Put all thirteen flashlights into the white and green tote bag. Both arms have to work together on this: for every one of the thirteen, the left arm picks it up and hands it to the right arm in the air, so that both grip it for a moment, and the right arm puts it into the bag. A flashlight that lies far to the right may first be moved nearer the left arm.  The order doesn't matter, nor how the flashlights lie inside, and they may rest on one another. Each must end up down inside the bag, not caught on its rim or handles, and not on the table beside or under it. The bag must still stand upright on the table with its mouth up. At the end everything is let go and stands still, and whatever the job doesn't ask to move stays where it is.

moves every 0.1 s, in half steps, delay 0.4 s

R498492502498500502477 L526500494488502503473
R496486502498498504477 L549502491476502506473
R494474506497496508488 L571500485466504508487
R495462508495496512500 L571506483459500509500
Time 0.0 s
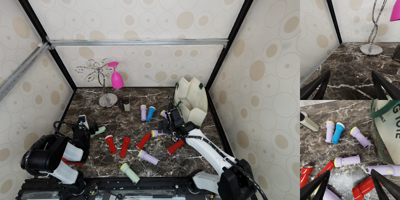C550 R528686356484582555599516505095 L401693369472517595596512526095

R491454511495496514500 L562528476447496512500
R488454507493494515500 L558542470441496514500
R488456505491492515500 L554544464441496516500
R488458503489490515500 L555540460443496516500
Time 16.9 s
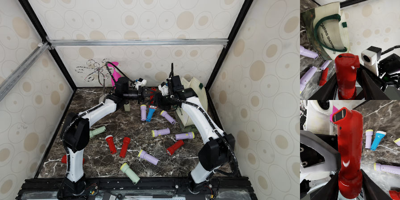C550 R505654372433569529573567509044 L509648384599511505512402485054

R567506537504508472490 L434544440485500537500
R569506535504508472490 L441566432479498546500
R571506537504508470490 L441582432475494550500
R573506537504508470490 L437592432472490554500
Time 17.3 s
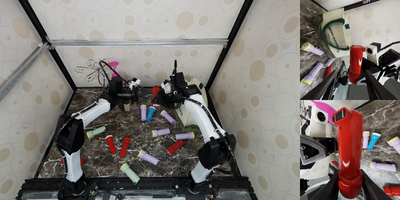C550 R510651373437571530576564509044 L499648384598516508517403485066

R571506537504508470490 L435592432472486556500
R573510535504508470490 L433588432474486556500
R575510535502508470490 L431586429476484556500
R575510535502508470490 L429584429476484556500
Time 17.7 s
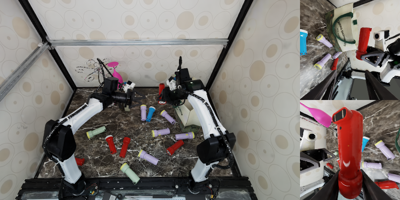C550 R518649376445577533583556508044 L491651375594533509534407488066

R575510537504508470490 L431582427476484556500
R575514535504508470490 L433580424478484556500
R577514535502508470490 L433580424478482556500
R577514537504508470490 L429578425480480558500
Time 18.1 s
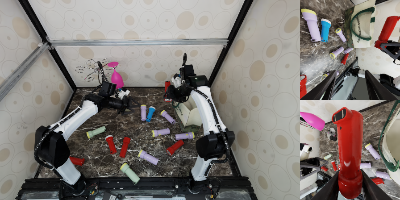C550 R527648380454582535588547506044 L482660367583554513555416499066

R579514537504508468490 L427576427480478556500
R577516535502508468490 L425576427480476556500
R579516537504508470490 L421574425482474555500
R579518537504510470490 L421572427482472557500
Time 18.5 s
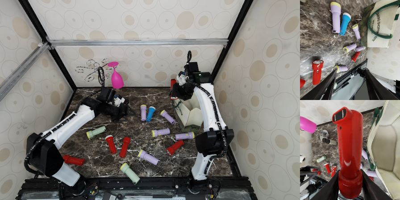C550 R536648384464585538593537504044 L475668358567573515572431508066

R581520535504510470490 L419570427484472557500
R579518537504510470490 L417568428486470557500
R579516541504510470490 L413568428488468557500
R577512541506510470490 L413562432490470555500
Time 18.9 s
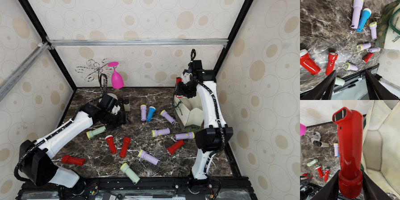C550 R545649387475588541596527502044 L467676349548586518585450517066

R571512537506508472490 L420554439491472551500
R562510532504508476490 L426546447491474545500
R548508531505506480490 L439534460493480537500
R544506533505506482490 L441530464492482533500
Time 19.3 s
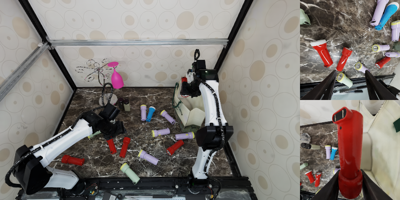C550 R554651390485589542599517499044 L460684340526594520591469527066

R542508531505506484490 L445526464494484530500
R544506529507506483490 L447528460492486531500
R542506527505506484490 L449524461492488529500
R540506527505506486490 L449522465492488527500
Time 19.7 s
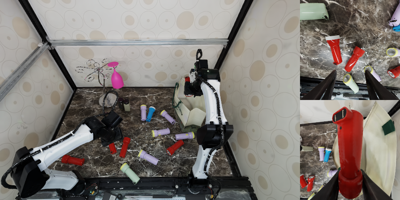C550 R559652392492590542599510498044 L454689335511597521592482535066

R538508527505506486490 L449522465492488527500
R538508527505508486490 L449522465492490527500
R538508529505508486490 L451520465492490527500
R534510526503506488490 L456516469492492525500
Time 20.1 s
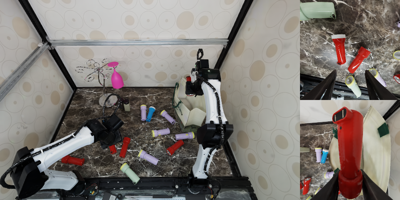C550 R562652393495590543600507497044 L452691333504597522591488539066

R532510524503506490490 L458512473492494523500
R528508524503506490490 L460512475491494521500
R526508524503506490490 L462512475491496519500
R526508522503506490490 L462512475491496519500
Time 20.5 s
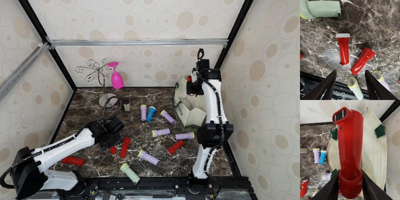C550 R564652394497590544600505497044 L450693331499597523590491542066

R526508522503506490490 L462512475491496519500
R521506521503504492490 L466508478491496517500
R515502515504504494490 L475504484493498513500
R509496507 L483504487495500508500
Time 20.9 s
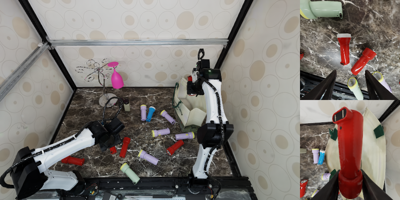C550 R564652394498590544600504496044 L449693331497597523590492543066

R502492504 L491502493
R500494500 L498502496
R498494498
R498498498
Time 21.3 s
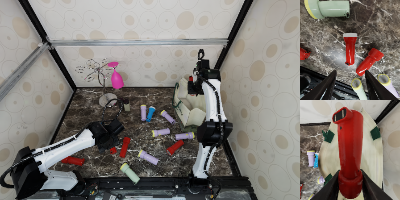C550 R567654397502589545600500494044 L446694329491597521590499544066

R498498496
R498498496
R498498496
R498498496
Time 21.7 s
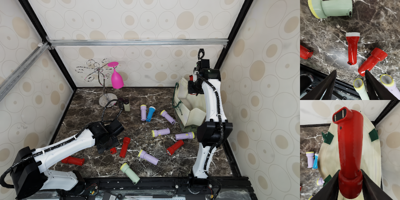C550 R568654397503589546600499494044 L445694328489598519590501544066

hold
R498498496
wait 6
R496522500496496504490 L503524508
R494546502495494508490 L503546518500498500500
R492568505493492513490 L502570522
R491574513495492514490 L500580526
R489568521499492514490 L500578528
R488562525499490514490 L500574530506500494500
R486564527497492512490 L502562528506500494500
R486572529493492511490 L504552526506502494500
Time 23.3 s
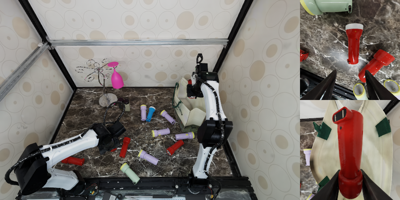C550 R567663396500592539600502495044 L445701329488598518589503545066

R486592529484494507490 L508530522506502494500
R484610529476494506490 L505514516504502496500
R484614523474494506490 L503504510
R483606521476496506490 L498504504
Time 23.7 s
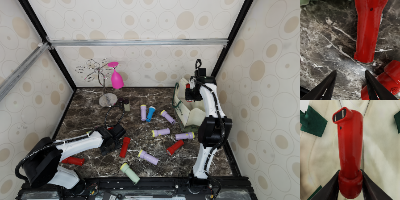C550 R565671397494592538600507498044 L444713331487598517589504546066

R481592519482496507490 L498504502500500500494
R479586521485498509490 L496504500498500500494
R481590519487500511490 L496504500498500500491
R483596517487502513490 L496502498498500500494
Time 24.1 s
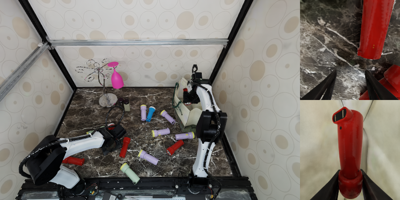C550 R565686400492596527600509498044 L445716333489597519589501545066

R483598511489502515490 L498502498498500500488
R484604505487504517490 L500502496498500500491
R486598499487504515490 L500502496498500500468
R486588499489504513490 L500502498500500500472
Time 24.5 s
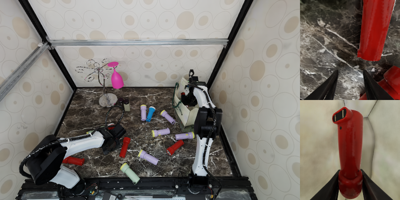C550 R564697403490597521599511498044 L445716334489597520589501545057

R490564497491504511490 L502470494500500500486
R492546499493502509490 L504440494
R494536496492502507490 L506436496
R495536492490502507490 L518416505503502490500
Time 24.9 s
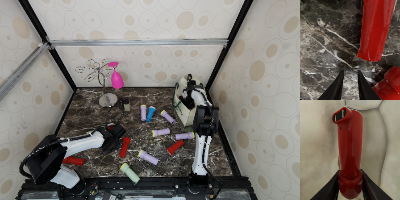C550 R562708404485597518599516497044 L444716334489598519589501545026

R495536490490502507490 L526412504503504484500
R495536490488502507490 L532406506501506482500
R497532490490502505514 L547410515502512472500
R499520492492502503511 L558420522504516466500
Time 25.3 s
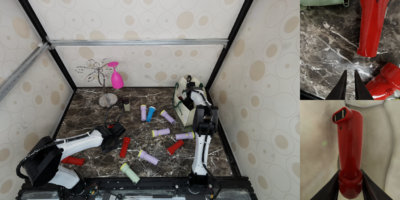C550 R561710405484597519598517497044 L445711334489598519589501545019

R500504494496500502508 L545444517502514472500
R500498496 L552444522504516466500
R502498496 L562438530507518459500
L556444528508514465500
